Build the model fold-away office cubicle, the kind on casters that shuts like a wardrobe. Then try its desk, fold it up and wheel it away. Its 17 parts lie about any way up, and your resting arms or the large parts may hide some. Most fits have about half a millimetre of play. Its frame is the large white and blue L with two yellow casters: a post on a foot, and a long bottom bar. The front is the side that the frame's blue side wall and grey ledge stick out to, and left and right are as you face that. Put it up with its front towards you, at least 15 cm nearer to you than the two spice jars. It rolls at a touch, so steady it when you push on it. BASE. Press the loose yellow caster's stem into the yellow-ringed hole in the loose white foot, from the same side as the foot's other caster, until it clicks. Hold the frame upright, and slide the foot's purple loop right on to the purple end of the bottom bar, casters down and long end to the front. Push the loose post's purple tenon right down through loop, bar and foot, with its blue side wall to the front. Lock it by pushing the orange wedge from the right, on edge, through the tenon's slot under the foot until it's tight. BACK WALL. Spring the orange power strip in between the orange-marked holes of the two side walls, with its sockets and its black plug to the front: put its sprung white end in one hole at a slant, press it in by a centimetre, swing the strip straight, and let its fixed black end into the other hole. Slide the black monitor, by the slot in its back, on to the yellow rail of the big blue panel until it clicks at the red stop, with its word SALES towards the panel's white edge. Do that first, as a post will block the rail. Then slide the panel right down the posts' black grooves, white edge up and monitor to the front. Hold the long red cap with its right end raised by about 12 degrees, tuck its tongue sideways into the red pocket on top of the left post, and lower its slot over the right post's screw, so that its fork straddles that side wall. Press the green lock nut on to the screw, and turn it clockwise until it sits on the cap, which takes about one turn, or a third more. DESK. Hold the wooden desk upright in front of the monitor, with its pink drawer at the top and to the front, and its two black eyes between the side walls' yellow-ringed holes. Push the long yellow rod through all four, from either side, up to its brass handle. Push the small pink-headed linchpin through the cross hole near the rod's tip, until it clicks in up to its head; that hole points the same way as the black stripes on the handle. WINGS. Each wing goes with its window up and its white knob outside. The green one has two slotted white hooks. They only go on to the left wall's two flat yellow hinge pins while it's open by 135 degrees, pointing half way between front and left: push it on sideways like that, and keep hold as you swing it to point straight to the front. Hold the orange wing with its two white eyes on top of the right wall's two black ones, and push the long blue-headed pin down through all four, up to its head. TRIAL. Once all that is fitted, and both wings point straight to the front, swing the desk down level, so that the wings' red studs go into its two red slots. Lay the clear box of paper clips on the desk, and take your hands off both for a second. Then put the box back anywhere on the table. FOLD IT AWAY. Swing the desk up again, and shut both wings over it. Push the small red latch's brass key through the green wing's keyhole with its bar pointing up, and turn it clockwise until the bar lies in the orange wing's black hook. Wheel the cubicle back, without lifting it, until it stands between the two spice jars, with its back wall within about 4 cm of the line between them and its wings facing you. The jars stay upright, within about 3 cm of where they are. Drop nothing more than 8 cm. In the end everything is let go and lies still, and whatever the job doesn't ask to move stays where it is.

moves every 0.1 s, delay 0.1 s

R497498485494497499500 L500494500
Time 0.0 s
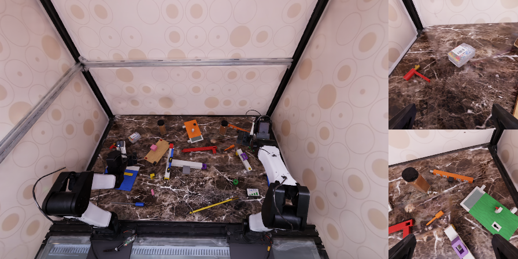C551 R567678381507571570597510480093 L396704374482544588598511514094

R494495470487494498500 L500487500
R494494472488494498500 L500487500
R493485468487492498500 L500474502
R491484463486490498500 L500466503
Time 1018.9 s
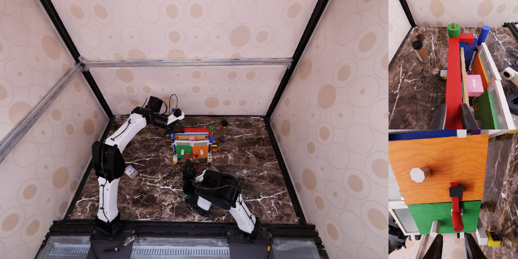C551 R488697355491502600494600498027 L482666384586551502502501400020

R500502500
R500502500
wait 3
R500501493 L499500500500500500514
R501501486 L499500500500500500512
R501500473 L500500500500500500511
R503498463499501501500 L500497502
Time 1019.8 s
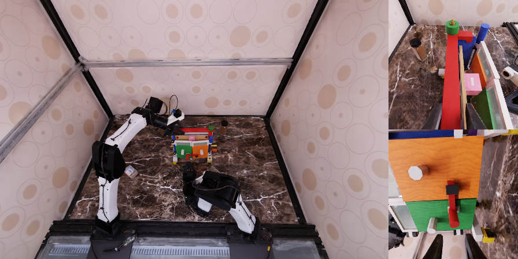C551 R487699351489504599497600496027 L481668383586551500502498400031

R504494470500502503500 L500496503503500500500
R507490470501504504500 L497494503503500500500
R509492468501505503500 L494492503
R510494461500505501500 L490490502
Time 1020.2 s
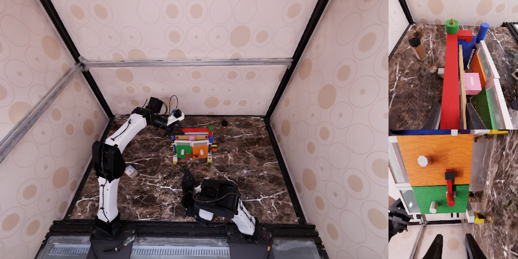C551 R487699339487504599498600495027 L481668383586552500502498400031

R508493469500504502500 L491489503503500499500
R514491471501504495500 L485485502503500499500
R519491470502504488500 L479481502503500499500
R518493477502504488500 L481481502503500499500
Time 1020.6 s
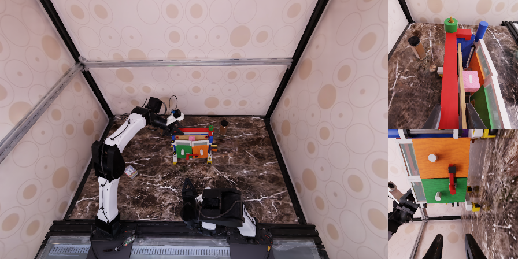C551 R489697327486504599501600496027 L479667383585553500502498400031

R515491489501502483500 L479479501503501498500
R516493503501502478500 L478478499503501498500
R517492509500500473500 L471476498502502497500
R515495513499498469500 L465475498502501497500
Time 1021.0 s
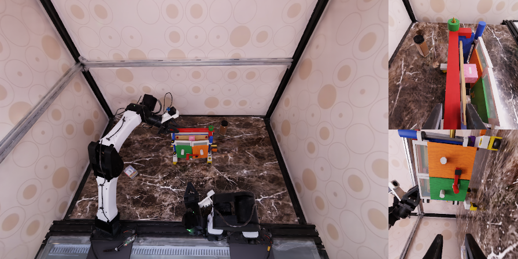C551 R492693324486506599515599497027 L472663383585553502503499400031

R512497514498496467500 L462490498501502493500
R510499514497494466500 L463509498500502490500
R510501513496493466500 L468525497499503487500
R510502513496493466500 L473526497502503485500
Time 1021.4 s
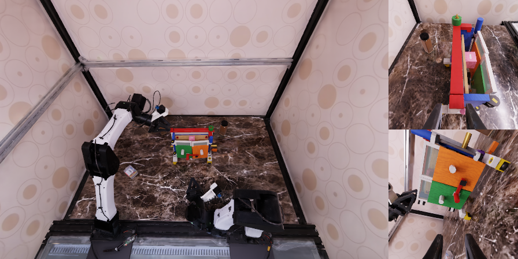C551 R496690329485511598540592496027 L460667384587550501504494400031

R507503509497494473500 L484508499507503486500
R506504508496494475500 L489507502510502487500
R505504508496494476500 L491511503510502488500
R507499510496494478500 L489519503509501488500
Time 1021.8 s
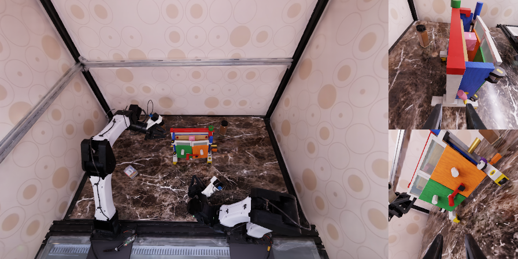C551 R499691332483519597560580495027 L456677383591541499502494400031

R505496510497494479500 L491524505508501491500
R504495510497493480500 L494529506508501493500
R502494510496493480500 L498535506507501494500
R500493508497495486500 L498528506504500495500
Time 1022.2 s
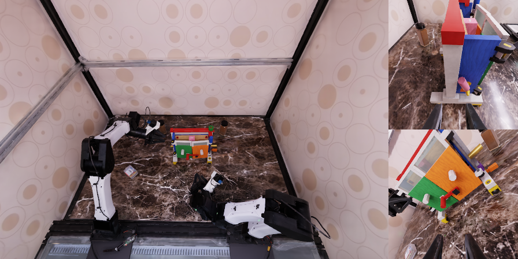C551 R502691334482526595574567496027 L454686382593537501502498400031

R500491508497495486500 L498532506503500496500
R502492509497494485500 L498532507504500496500
R504490512497494484500 L498540505503500496500
R504487513496492483500 L502546504502500496500
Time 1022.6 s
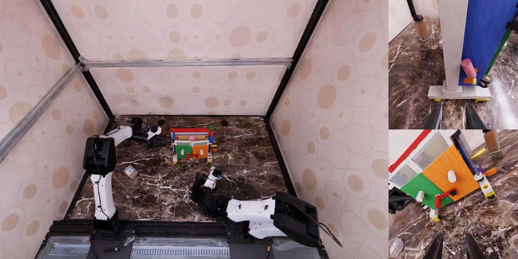C551 R504690337482533593583555496027 L454697383593537501502499400031

R503487513496491481500 L506547504502500496500
R503488511496491483500 L507537505502500496500
R504489511495489481500 L505520506503500496500
R506489513493488479500 L505507504503501497500
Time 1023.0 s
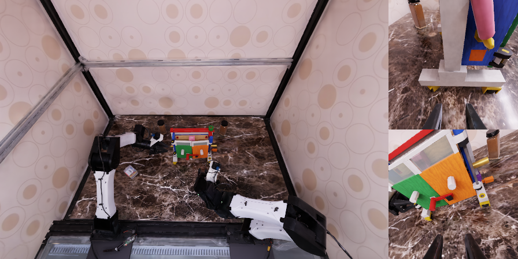C551 R506689340482541590592540500027 L455711383593537502502499400031

R507485516492486478500 L503500503502501497500
R507484515492484478500 L502500501500501497500
R508486514491482478500 L502500500500500497500
R508488513490481478500 L502500500500500497500
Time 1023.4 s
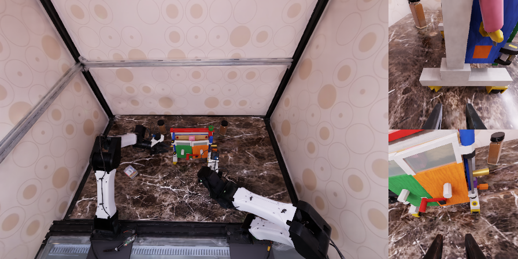C551 R510686346483553583598520507027 L455711384593536503502501400031

R508487513490480479500 L501500499499501497500
R507486514489479480500
R508488514488477480500
R509489514488476482500
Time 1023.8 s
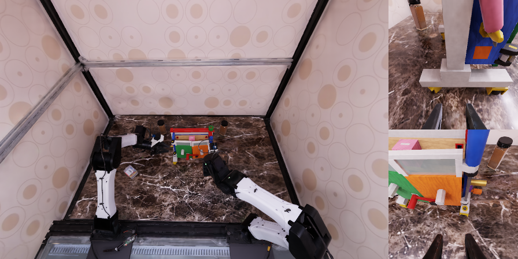C551 R515682351482565573598503521027 L455711384594534502502500400031

R509488513487475484500 L500498501
R509488513487474486500 L500497502
R508486514487472489500
R509486514487471491500
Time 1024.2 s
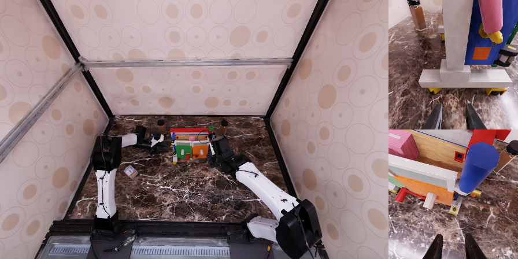C551 R520679358480578560591493540027 L455710384594533502502501400031

R510486514488470494500
R510485513488469496500
R510485513489468500500
R510483513490467503500
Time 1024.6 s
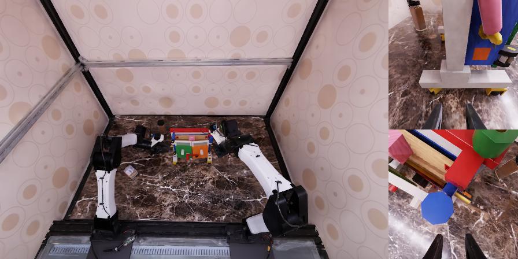C551 R525676366472586543579495561027 L455710384594533501501500400031

R510483512492467507500
R510482512494468511500
R509482511497469515500
R509481511499470518500
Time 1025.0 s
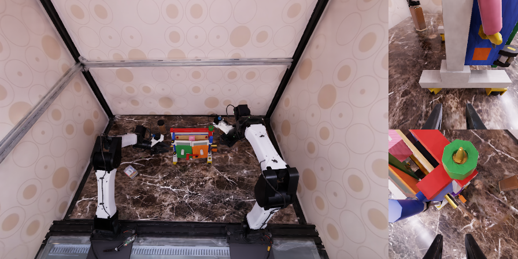C551 R532671374458586528561504579027 L455710384594533501501500400031

R508480511503473521500
R507479512505475523500
R507480512509479525500
R507481514512481526500
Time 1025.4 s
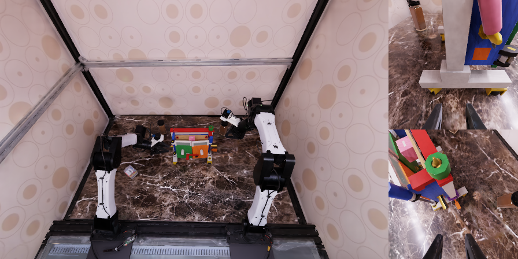C551 R538668382439576521541508591027 L455710384594533501501500400031

R506498513513485524500
R506511514514489523500
R502514511511492518500
R500523510509495514500
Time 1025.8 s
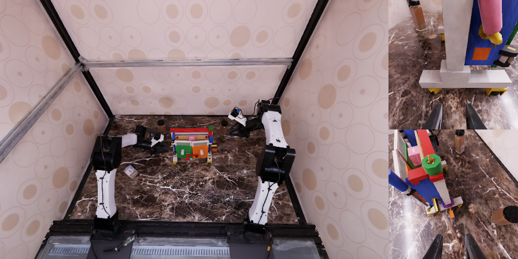C551 R542672385424562520530507595027 L455710384594533501501500400031

R499529510508496510500
R499536507506498508500
R501526508506499506500
R502528508505500505500
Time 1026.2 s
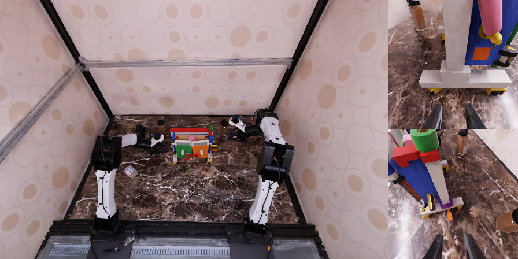C551 R541683386420557519527505596027 L455710384594533501501500400031

R502531508505500505500
R501539505503500505500
R501532505503500505500
R502532505503500504500
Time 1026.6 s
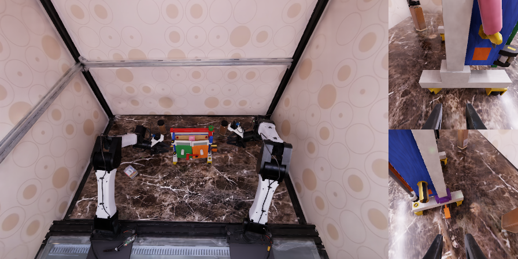C551 R541695386420556519526504596027 L455710384594533501501500400031

R502531505504500504500
R501533503503500504500
R501532502502500504500
R501519503502500504500
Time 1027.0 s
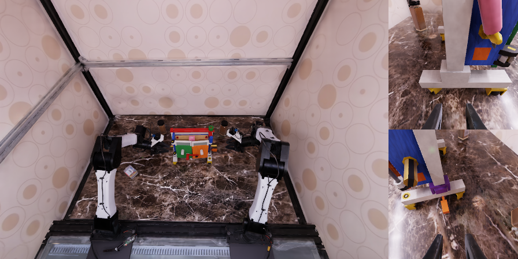C551 R541706386420556520526503596027 L455710384594533501501500400031

R499514504502500504500
R498512503502501504500
R496514501501501504500
R495514499499500505500
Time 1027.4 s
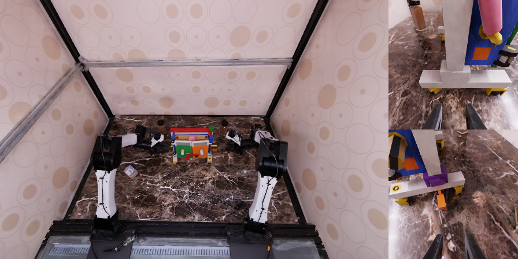C551 R541710387420556522526500597027 L455710384594533501501500400031

R495512501499500505500
R495510501499501505500
R495509500499501505500
R494508499498500505500
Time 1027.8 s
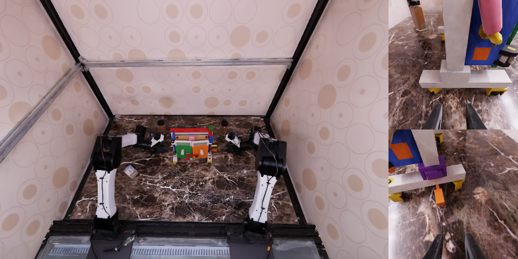C551 R541714387420556523527499596027 L455710384594533501501500400031

R493507499498500505500
R493505499498500505500
R493503498498500505500
R494501498498500505500
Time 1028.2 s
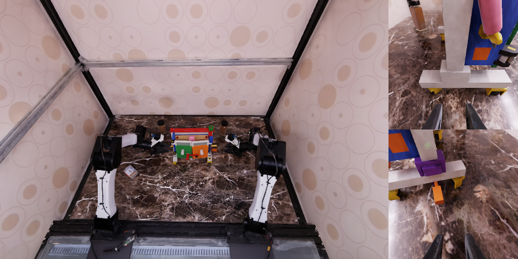C551 R541715388420556523527498596027 L455710384594533501501500400031

R494501497497500505500
R494501497497500505500
R494501497497500505500
R495501497497499504500
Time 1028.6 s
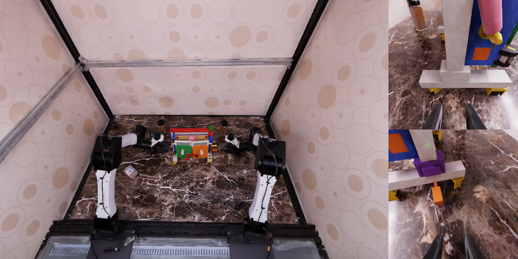C551 R541715388419555523527499596027 L455710384594533501501500400031

R496501498498499503500
R498500498
R499497500
R500497501
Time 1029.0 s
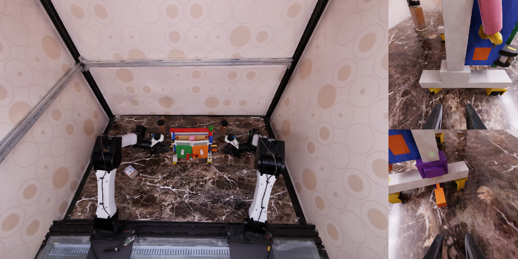C551 R540716387418553522527502596027 L455710384594533501501500400031

R501497501
R501498502
R501498502
R501498503
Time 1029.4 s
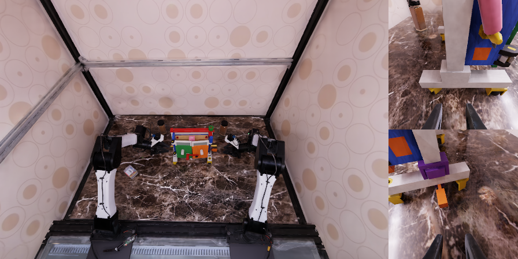C551 R540716386418553521527503596027 L455710384594533501501500400031

R501499502
hold
hold
hold
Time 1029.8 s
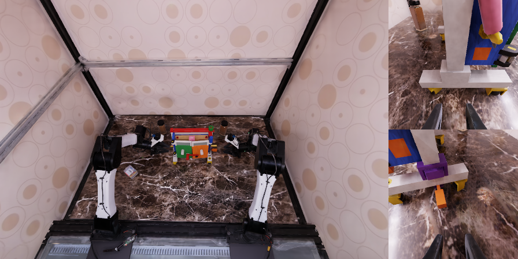C551 R540716387418553521527502596027 L455711384594534502501500400031

R497501500500501500481 L506501500500499500478
R494501500500501500481 L512501499500499500478
R492502499500501500490 L516501498500499500489
R492503498 L518499496
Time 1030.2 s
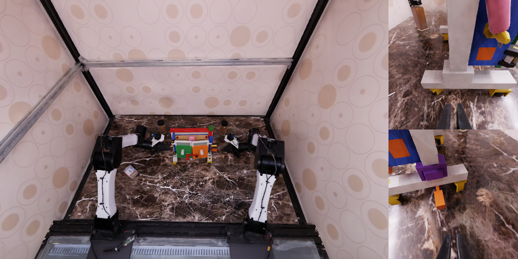C551 R538716387418552522526501597006 L457712384594534502502500400009

R493502497 L515496497
R497500498 L509493499
R496500498 L506492500
R494499498 L505492499
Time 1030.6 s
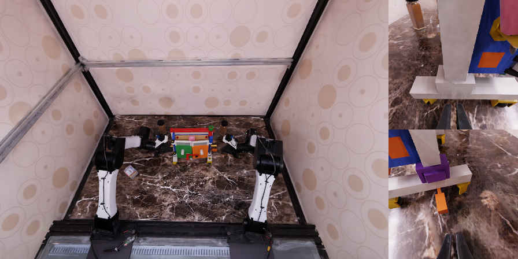C551 R537717387417552521526502597005 L461713384594534502503499400009

R494499498 L505492498
R493498498 L506492497
R493497499 L506492496
R495497499 L505493496
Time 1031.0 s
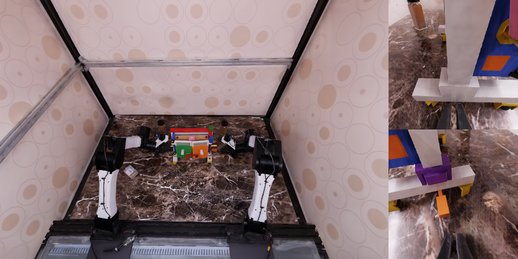C551 R535718387417552521526503597005 L462713385594534503503499400009

R497496499 L504492496
R499494500501502499500 L503492496
R501494500501502498500 L503492496
R501494499 L503492496
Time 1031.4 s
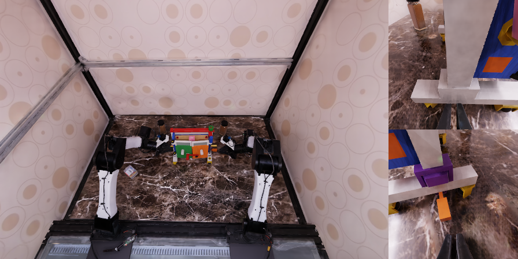C551 R534719386417552521526504596005 L462713384594534503503499400009

R501493500 L502491498
R501494500 L502490500
R501497501 L500492501
L500497500
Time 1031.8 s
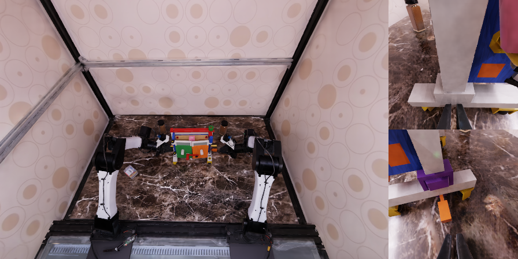C551 R534716387418552522527502596005 L463711384594534503503500400009

R501503499
R500502499 L500502499
hold
hold
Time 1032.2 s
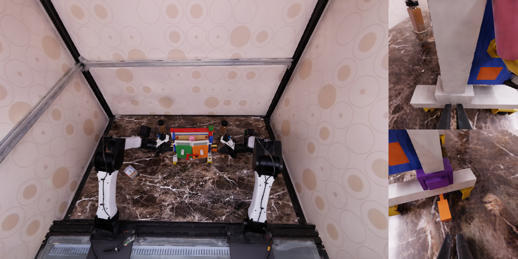C551 R534717386418553522528502596005 L463711384594534503503500400009

hold
R497500500
R495499500
R493498501
R492497501500501501500
R493496502
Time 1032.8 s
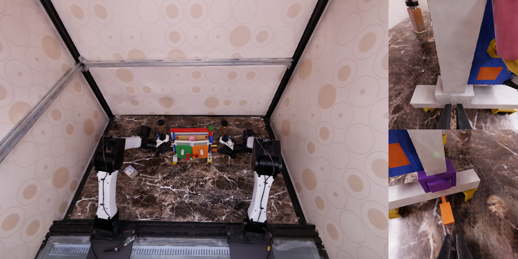C551 R532717386418553521527504596005 L463711384594534503503500400009

R494496502
R495496503
R496497503
R496497502
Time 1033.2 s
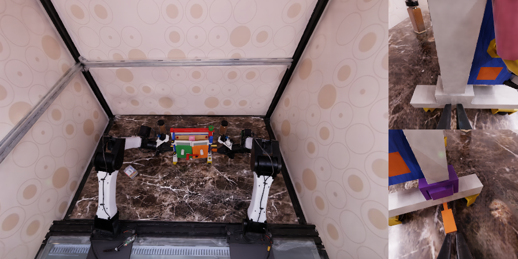C551 R530717386418553522528504596005 L463711384594534503503500400009

R495497502
R494497502
R492497502
R492497501
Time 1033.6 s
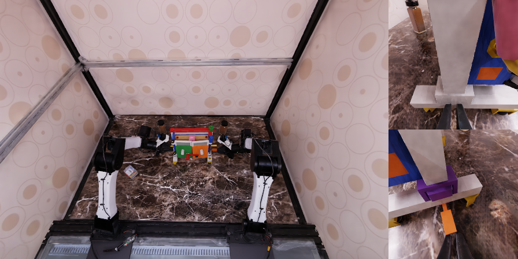C551 R530717386419554523529504596005 L463711384594534503503500400009

R493497500
R493497500
R493497499
R493497499
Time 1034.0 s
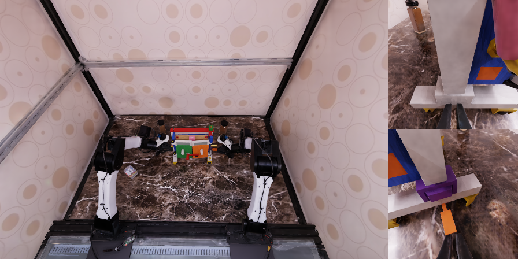C551 R530717387419554523530503595005 L463711384594534503503500400009

R493497499501498501500
R500500500500500500500
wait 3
R496499499500499501500 L502499498500501500500
R492498497500498502500 L505498497500502499500
R488497496500497503500 L508497496500503498500
R485495494499496504500 L511495494501504497500
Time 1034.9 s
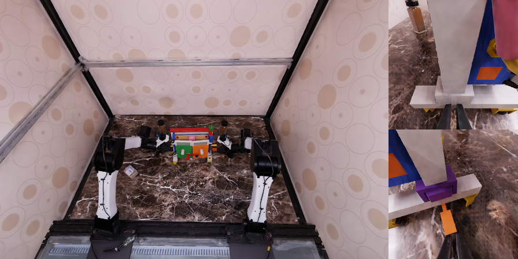C551 R529717387419554524530503595005 L463711384594534503503500400009

R482494493499495505500 L514494492501505496500
R479493491499494506500 L517492491501506495500
R476492491499493507500 L519491489501507495500
R474491489499493508500 L521489488502508494500
R473490489499492509500 L522489488502508494500
R471490488499492509500 L523488487502509493500
R472490489499492509500 L523488487502508493500
R472489489499492509500 L523488487502508494500
R472490489499492509500 L522488487502508493500
R472490489499492509500 L522488487502509494500
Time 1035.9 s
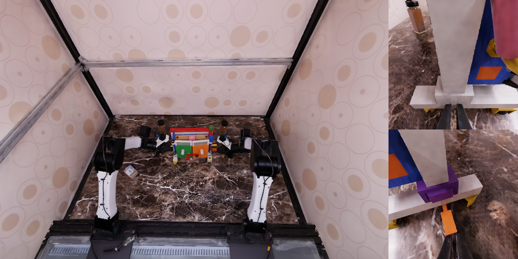C551 R529717387419554524530503595005 L463711384594533503503501400009

R479492492500494507500 L517491490501507495500
R485494494500496505500 L513494493501505497500
R490495496500497504500 L510495495500504498500
R493497497500497503500 L507497496500503498500
R494497497499498503500 L506497497500502499500
R496497498500498502500 L505498498
R499498499 L504499498500501500500
R502498500500499501500 L502499499
R505499501 L501500499499500500500
R507499501500500500500 L500501500
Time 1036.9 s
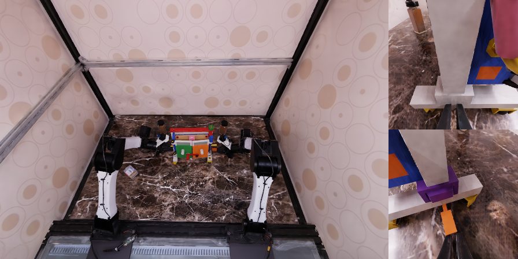C551 R529717386419554524530503595005 L463711384594533503503501400009

R506499502
R506499502
R506499502
R506499502
R506499502
R506500502
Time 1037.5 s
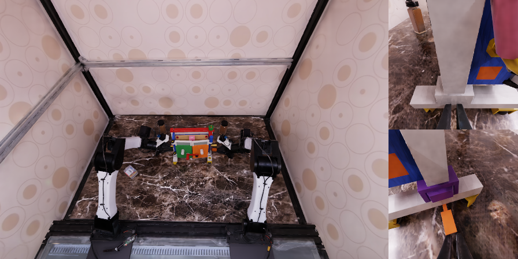C551 R529717386419554523529503596005 L463711384594533503503501400009

R506499502
R505500503
R503500503
R503501502
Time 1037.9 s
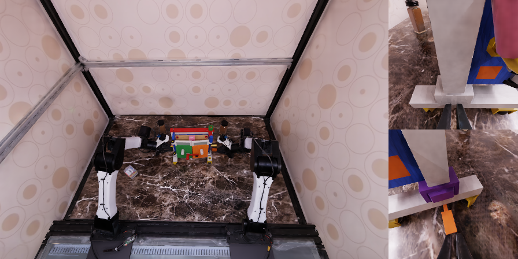C551 R529716386419555523529502596005 L463711384594534503503500400009

R503502501 L500498501
R502503501 L500498501
R501503500 L500498501
R500503500 L500498501
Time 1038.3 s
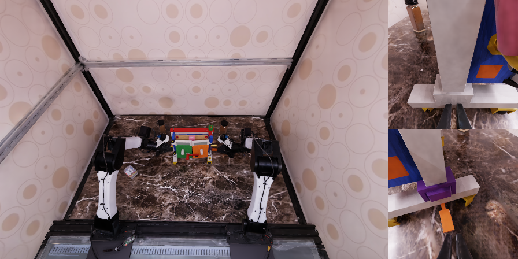C551 R530716387419554523529502596005 L463711383594534502503499400009

R500503500 L500498501
R500503499
R500503499
hold
hold
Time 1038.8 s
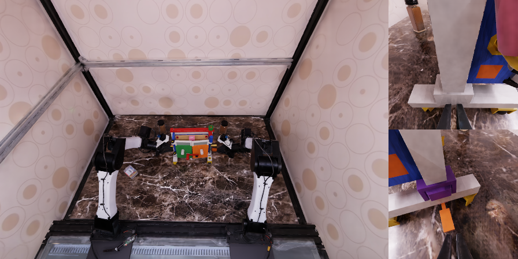C551 R530717387419554523529503596005 L463711384594534502503499400009

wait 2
R504500500
R508500500
R510499500
R508498500
R506497500
R506497500
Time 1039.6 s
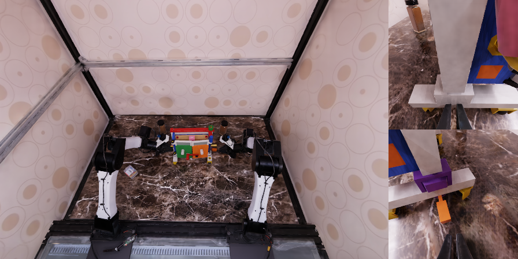C551 R533717387419554524530503595005 L463711384594534502503499400009

R507497500
R508497500
R505498499
R502498499
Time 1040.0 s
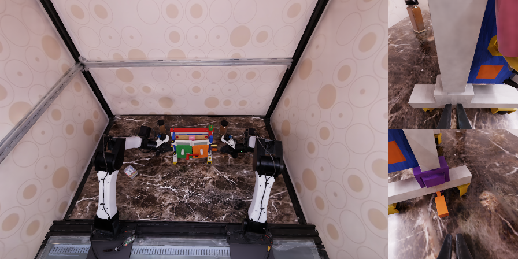C551 R536716387419554524530502595005 L463711384594534502503499400009

R499499499
hold
hold
R499498500
hold
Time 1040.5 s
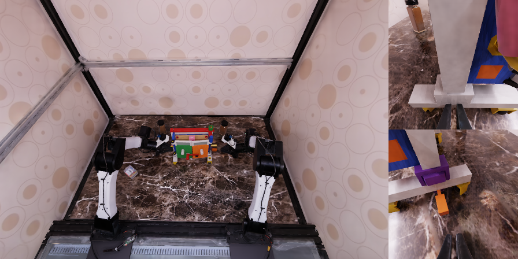C551 R536716387419554524530503595005 L463711384594534502503499400009

hold
hold
hold
R506499500500500500532 L493499500
